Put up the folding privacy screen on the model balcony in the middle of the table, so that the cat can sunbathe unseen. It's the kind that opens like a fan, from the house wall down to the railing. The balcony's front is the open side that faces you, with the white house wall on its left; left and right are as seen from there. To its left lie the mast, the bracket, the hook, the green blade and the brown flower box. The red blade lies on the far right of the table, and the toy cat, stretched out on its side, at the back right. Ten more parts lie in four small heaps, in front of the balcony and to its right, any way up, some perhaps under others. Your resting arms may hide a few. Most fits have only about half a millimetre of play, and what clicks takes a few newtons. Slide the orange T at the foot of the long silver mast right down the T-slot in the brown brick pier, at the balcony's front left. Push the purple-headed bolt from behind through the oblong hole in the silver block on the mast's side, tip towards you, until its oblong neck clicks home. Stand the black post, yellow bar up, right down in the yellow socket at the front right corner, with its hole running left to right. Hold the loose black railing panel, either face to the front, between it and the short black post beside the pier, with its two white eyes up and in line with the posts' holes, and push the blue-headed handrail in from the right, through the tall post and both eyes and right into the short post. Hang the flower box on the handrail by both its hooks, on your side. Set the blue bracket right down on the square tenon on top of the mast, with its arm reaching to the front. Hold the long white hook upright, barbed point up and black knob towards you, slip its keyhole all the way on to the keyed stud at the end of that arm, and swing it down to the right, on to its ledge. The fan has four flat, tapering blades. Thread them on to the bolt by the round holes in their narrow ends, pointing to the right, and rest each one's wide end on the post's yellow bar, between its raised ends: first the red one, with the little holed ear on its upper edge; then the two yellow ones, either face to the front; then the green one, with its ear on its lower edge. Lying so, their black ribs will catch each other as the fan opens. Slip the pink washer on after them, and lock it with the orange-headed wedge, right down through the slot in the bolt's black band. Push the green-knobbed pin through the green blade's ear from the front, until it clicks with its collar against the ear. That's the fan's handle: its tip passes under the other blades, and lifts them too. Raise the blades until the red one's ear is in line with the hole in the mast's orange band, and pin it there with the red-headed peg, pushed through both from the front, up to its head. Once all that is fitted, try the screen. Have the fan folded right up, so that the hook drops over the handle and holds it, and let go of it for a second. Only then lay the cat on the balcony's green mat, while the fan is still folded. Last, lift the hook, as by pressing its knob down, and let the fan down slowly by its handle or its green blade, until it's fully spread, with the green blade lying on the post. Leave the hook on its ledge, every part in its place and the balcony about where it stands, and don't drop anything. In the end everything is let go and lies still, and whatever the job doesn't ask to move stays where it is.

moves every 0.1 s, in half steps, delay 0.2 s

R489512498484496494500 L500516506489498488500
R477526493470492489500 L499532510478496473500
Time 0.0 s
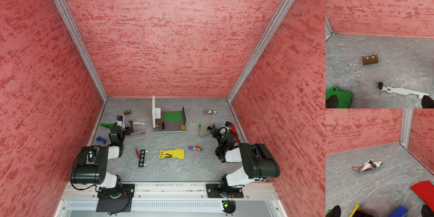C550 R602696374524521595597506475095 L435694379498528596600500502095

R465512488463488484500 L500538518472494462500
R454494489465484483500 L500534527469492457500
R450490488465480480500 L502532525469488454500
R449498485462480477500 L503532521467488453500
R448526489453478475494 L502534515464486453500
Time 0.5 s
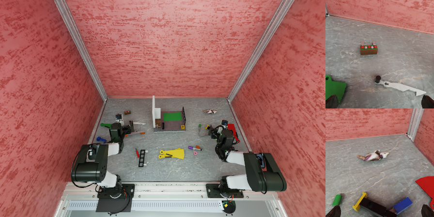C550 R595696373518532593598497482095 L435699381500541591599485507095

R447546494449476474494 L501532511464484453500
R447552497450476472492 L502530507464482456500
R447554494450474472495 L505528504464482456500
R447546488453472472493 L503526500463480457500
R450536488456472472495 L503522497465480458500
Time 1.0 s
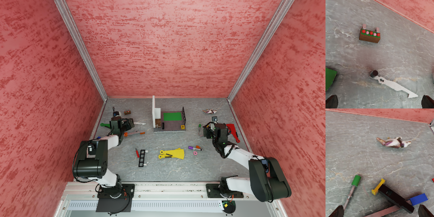C550 R582701373507556583598481504085 L435703385504559581589462523095

R451532484458472472493 L502520494465478458500
R450532478458470472495 L505518491465478461500
R454530471460470470493 L505516488465476461500
R457526468461470471495 L505514486463474463500
R459522465461470471493 L503512484463472463500
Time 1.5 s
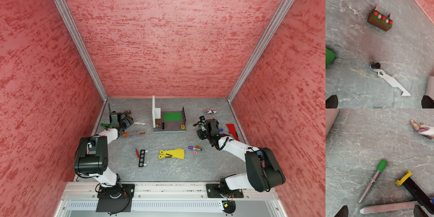C550 R572706371502573569592472526076 L436706385509571570577450541095

R462520464461468469495 L502510483462472461500
R463516460461468469493 L501508480461470463500
R464516456461466469495 L503504479462470464500
R470512450462466467493 L505502473461470466500
R474510448461466466495 L505500470461468466500
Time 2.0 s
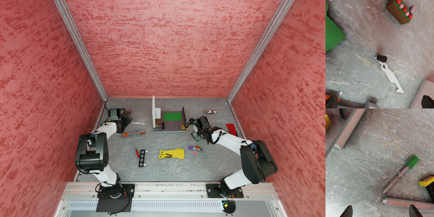C550 R562709366501586551580468551066 L436706384513581557557447562095

R476506445461464466494 L504500469459466467500
R479502445461464466500 L505498467459466467500
R483498440461464466493 L506494466458466469500
R486496437462464464495 L506492463457466468500
R490492435462464464493 L507488461457464470500
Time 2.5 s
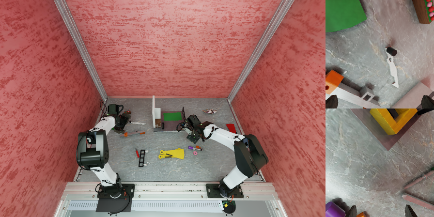C550 R553710359507595532559471576055 L436705381520589541533454583095

R493490432461462463495 L509488460457464470500
R497486434461462463493 L510488458456464472500
R500482433461464463500 L509488460457464473500
R509486447470474471500 L506492466466472478500
R508484454475476473500 L505498467469474481482
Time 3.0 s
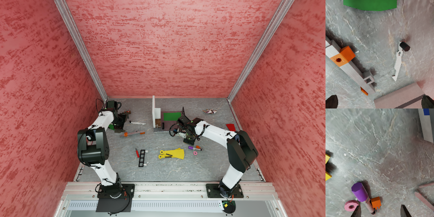C550 R547708351516597518538478590046 L437702377526592529511468594095

R504484461479478476500 L505502470470474482482
R496482468482478479500 L505502476472476483491
R501488474485484481500 L504500480476482487500
R511492478488490484500 L504504480476482487480
R517494483491494486500 L504506480475480486480
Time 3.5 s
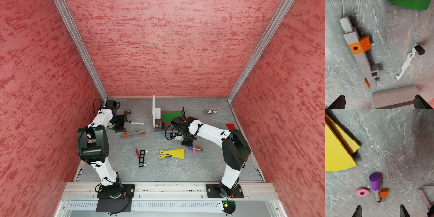C550 R544706345523597510523485596045 L438702374530593520495481598078

R515494486494494489500 L504510477475478486489
R512494489492494491500 L504512477475480486479
R512494489492496491500 L504512477475480486480
R509494489494496492500 L503512479476482487490
R507496492497498495500 L502506483481486491500
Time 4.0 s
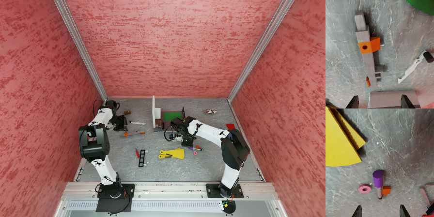C550 R544706344526596508520487597045 L438704373533593514485491598043

R505498494 L503498487485492492500
L504494490490494494500
L504496490490496494500
L502498489490496494500
L501498490491496495500
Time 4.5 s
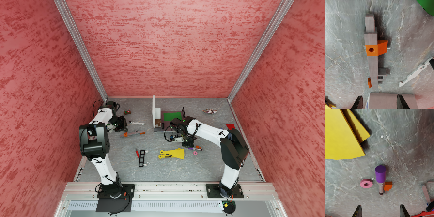C550 R545705343529596506519488598045 L438705372535593511480496598039

L501498493494498498500
L502498494
hold
hold
hold
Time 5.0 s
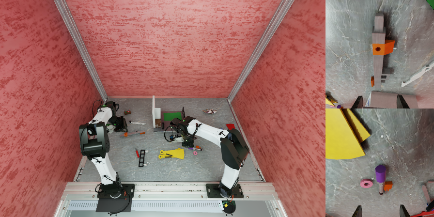C550 R546705343529596506519488598045 L438705370536593507478501598039

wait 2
R502512501485498502500 L509528508504500501500
R504526501469496505500 L518556513508500499500
R504526498468496506500 L516560512507500501500
R509536505465496507500 L518566500503500500500
R508540509465496507500 L517560499500500500500
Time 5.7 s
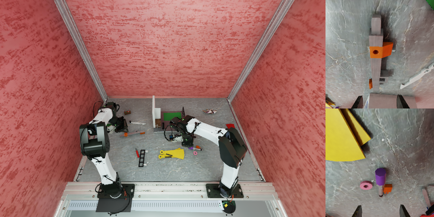C550 R545707344528596501517494598045 L439708371536593508478500597039

R509548505469498505500 L513544498
R516554490473500503500 L508530499
R511536481482498503500 L506514500
R504522483487498502500 L504510495
R502514489490500502500 L505510494
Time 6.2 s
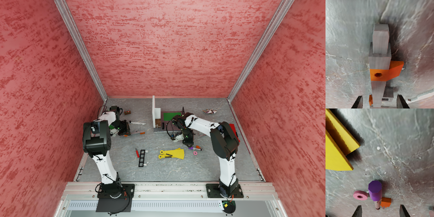C550 R548715346527595485517510598045 L441716371537593508477500597039

R502512489493502502500 L504510495503502500500
R504510490493502502500 L503506500
R502510491493502502500 L503512503
R502510494 L506518505
R502516494 L507526501
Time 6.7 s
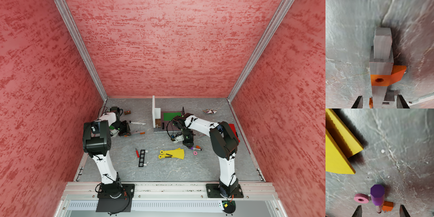C550 R547716346526595484516512598045 L441717370537593508477500597039

R504518495 L508530497
R504514495 L507526495497500500500
R504516498 L504516498
R506516500502500501500 L503508500
R506516500 L501504498
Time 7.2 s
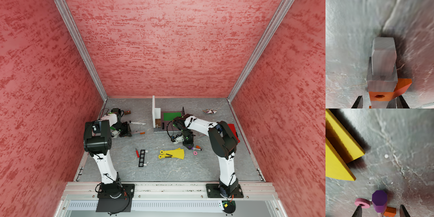C550 R548718345526595482517514598045 L442721370537593509478500598039

R504516498
R503516500501500498500
R504514498 L501504498
R504510498 L500504497500500500484
R504506498 L500504497500500500484
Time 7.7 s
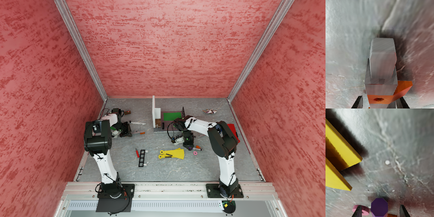C550 R549722344526595482516514598045 L442722371537593509478500597039

L500502497500500500492
hold
hold
hold
L500500500500500500476
L499500502500500500476
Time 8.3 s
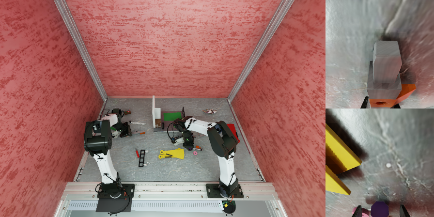C550 R549722344526595482516514598045 L442722370537593509478500598023

L498500499500500500485
L498500499500500500485
L498500499500500500485
R501502498500500500481
R501502498500500500481
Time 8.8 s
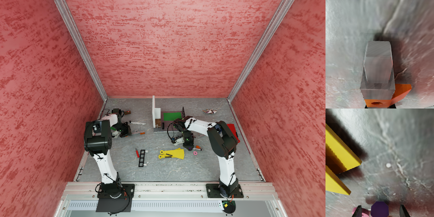C550 R549722344526595482516514598045 L442722370537593509478499598016

R503500497498500499490
R501500496
R501500496
R501500496
R501500496497500500474
R501500496497500500474
